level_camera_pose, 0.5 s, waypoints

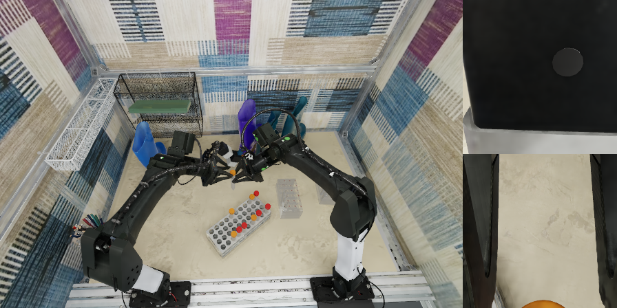R 3 664 425, -79 59 -19, -22 2 97, 15. L -21 616 423, 83 51 20, 25 -2 -97, 33. Camera 887, -1 78 63, 100 1 0
R501666356421559481478502597015 L495654356583551520525498403033

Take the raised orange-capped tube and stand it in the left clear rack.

R522661356420558486484502599010 L488658345584550519523499403034
